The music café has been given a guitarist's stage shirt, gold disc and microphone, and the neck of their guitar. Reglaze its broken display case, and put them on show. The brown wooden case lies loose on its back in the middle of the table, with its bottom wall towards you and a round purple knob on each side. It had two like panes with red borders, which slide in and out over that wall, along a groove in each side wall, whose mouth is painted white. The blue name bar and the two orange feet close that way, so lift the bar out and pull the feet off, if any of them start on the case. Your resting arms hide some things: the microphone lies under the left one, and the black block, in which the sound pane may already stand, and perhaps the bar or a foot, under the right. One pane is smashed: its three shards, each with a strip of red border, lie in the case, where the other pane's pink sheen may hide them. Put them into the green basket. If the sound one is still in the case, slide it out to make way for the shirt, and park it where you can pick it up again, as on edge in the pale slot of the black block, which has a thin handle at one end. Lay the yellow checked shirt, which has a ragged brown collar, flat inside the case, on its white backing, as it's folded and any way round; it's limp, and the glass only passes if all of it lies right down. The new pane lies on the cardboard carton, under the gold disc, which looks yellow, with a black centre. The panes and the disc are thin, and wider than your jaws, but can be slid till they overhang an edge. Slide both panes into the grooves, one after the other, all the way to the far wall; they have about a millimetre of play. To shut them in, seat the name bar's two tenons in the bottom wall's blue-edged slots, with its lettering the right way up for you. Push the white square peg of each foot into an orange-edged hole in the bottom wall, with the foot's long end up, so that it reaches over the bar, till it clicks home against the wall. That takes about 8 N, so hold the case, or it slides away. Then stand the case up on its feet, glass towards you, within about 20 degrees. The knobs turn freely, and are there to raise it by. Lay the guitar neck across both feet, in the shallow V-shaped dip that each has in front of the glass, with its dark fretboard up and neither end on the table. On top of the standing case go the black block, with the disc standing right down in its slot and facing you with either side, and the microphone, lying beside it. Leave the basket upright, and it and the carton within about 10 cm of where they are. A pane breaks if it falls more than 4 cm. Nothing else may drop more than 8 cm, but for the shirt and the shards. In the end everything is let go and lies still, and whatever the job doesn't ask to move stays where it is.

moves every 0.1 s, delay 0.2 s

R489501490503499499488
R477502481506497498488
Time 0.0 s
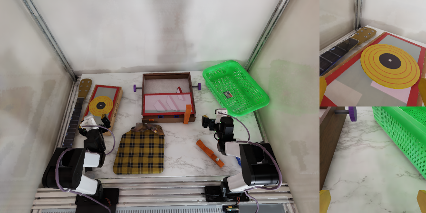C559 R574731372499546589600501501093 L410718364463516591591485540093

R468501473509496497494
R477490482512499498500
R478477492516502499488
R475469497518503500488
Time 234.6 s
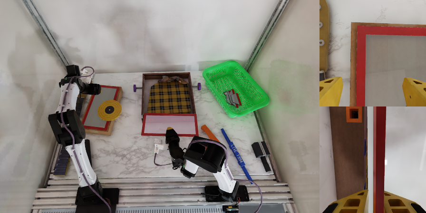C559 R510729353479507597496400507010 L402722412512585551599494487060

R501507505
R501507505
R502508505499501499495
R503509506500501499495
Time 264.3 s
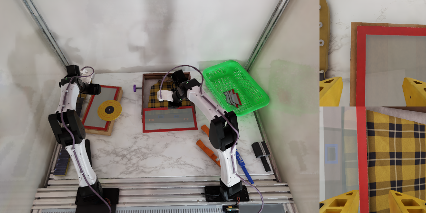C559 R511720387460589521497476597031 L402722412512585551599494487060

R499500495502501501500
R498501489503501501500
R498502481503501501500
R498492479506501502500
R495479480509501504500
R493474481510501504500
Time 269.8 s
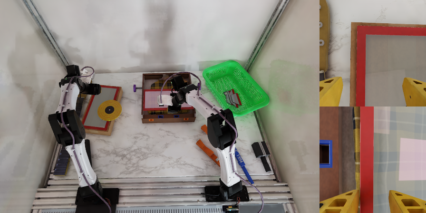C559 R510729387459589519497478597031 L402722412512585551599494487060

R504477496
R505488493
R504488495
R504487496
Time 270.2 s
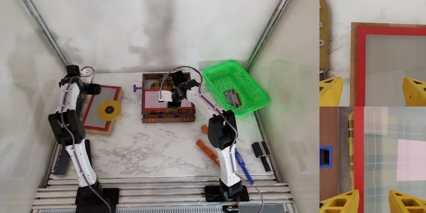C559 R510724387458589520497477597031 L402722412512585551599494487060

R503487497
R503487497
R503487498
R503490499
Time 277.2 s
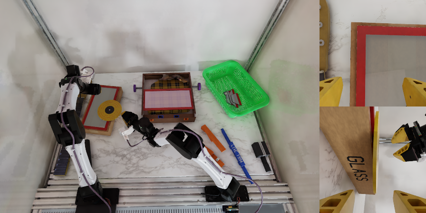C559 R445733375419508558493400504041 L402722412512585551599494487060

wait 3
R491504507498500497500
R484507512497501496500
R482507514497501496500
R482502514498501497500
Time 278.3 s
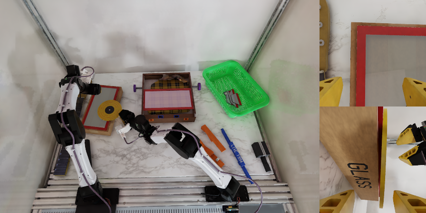C559 R440735379419511557491401506041 L402722412512585551599494487060

R491498509
R491497509500501499500
R490495509
R490493509500501500500
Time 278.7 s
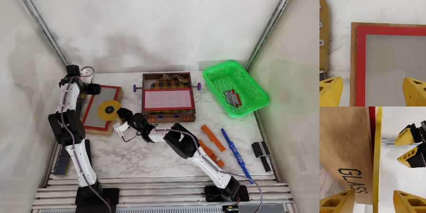C559 R437735382419510557492400505041 L402722412512585551599494487060

R493494507
R495495506
R497498504
R497497504
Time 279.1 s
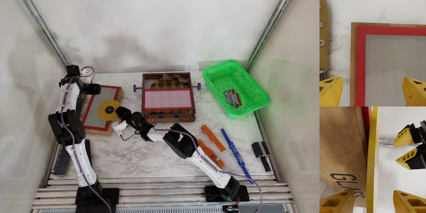C559 R435734383419509558492400504041 L402722412512585551599494487060

R497496504
R497496505
R498496504
R499498503
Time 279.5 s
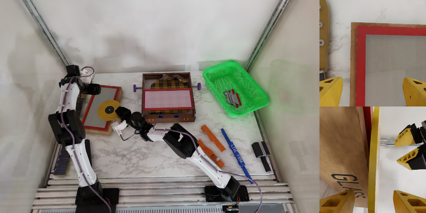C559 R435734383419509558492400505041 L402722412512585551599494487060

hold
hold
hold
hold
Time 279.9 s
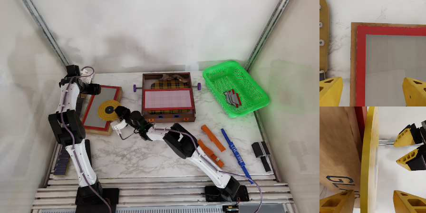C559 R434733384419510557491401505041 L402722412512585551599494487060

hold
R500499500501500501460
R500499500500500501460
R500499500500500501482
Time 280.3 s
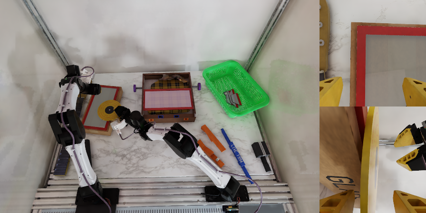C559 R434733384419510557491401505030 L402722412512585551599494487060

R501505500
R501505499
R501505500
R501505499
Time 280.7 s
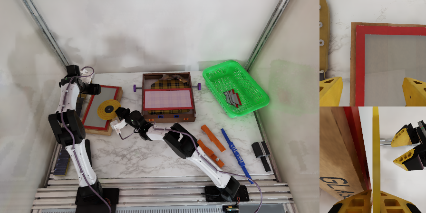C559 R434732384419508558493400504004 L402722412512585551599494487060

R501505499
R501505499
R501506499
R502503499
R502501498499500498498
R505489496
R509477493
R515462489
R518446487500500499498
R513449491
R507452495503500503498
R502454499504500505498
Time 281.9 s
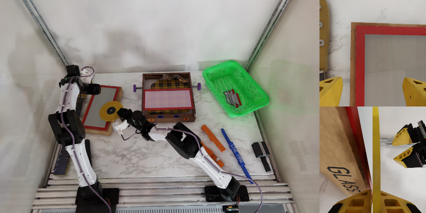C559 R438730381419514557488401508004 L402722412512585551599494487060

R501456499505500506498
R501454499505500506498
R501454499505500506498
R501455500505500506498
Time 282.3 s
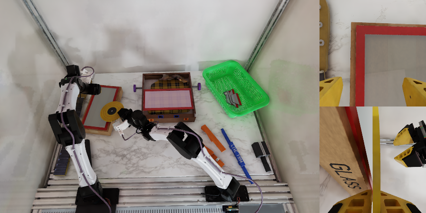C559 R439730380420517557486401510004 L402722412512585551599494487060

R500458501505500507498
R500469501505500506498
R499484500503500503498
R499496500
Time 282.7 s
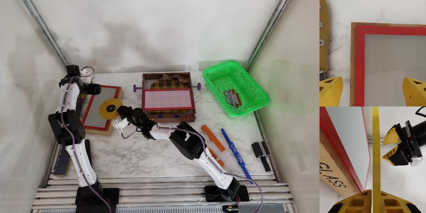C559 R439719380419512557490401507004 L402722412512585551599494487060

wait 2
R511492506497503501498 L499508503501500500500
R523485512492507501498 L497516507503499501500
R531478515489510501498 L496522509504499501500
R539471520486513501498 L497525507503499501500
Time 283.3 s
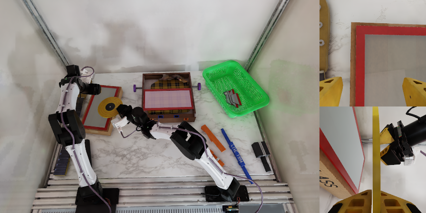C559 R440718380419512558491401508004 L402723413512585552599494487060

R543473520485514501498 L497522507
R544483517482513499498 L498521505501499500500
R544495513480513498498 L498521503
R545502511479513496498 L499522501499499500500
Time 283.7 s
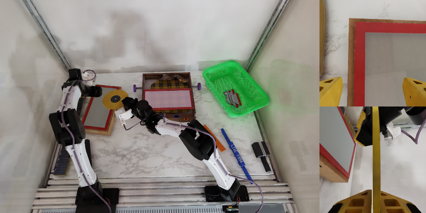C559 R451704386426513566497401517004 L402728413512584553599495487060

R547505509479513496498 L500525498497500499500
R548504507479513496498 L500522498497500499500
R550502505479513497498 L499518499
R550502503479513497498 L500515500
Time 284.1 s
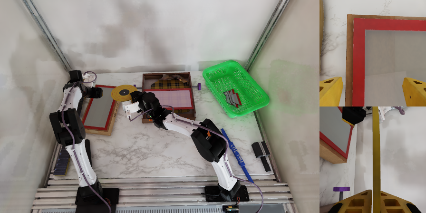C559 R462699389432521571500404529004 L402731413512584553599495487060

R537508500483510496498 L500515500
R537510498483510496498 L499514500
R540513496482510496498 L498514501499499500500
R548512496480511496498 L498512501
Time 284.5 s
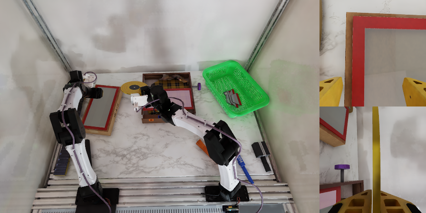C559 R476692391441530575505409541004 L402732413512584552599494487060

R541509497484510496498 L498508501
R542506496484511497498 L502503501
R542509492483510497498 L506503500
R548510491481511496498 L510503500500498501500
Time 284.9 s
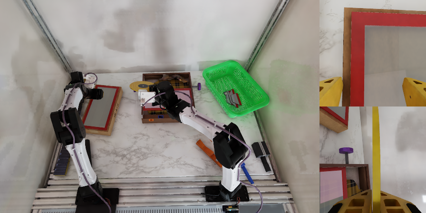C559 R486691391447538576509414550004 L402734413512585552599494487060

R540510492484509497498 L508503499
R542509490483510497498 L512503496
R541510487482510497498 L515503493
R547510486481511497498 L518503491
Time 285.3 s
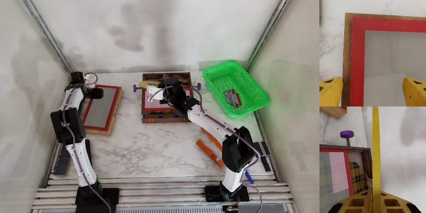C559 R498688391454546576514419557004 L402734414512583554599494488060

R539507489485509498498 L517503491496500501500
R539503488485509498498 L519504489496501501500
R539503485484509499498 L520504488496501500500
R545502483483510499498 L524504488495501500500
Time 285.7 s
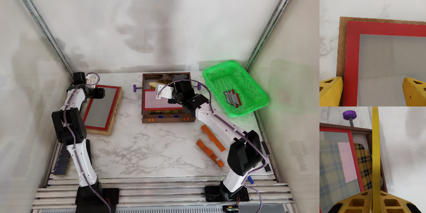C559 R511688389463556574520427565004 L404734415510582556599495489060

R537499486486508499498 L523504488494501500500
R536498483486508500498 L525504487494501500500
R535500480484508500498 L524504486494501500500
R541503476482509500498 L524504485494501500500
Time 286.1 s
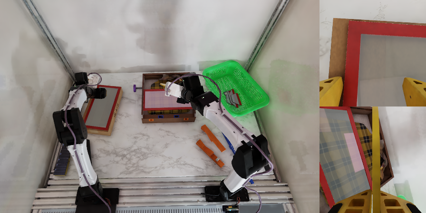C559 R523688387471563572526433570004 L407734415510582557599496489060

R535503479484507500498 L523505485494501499500
R534503476483507501498 L524505485494501499500
R534504474482507501498 L525505485494501499500
R539505472481509501498 L527504485494502499500
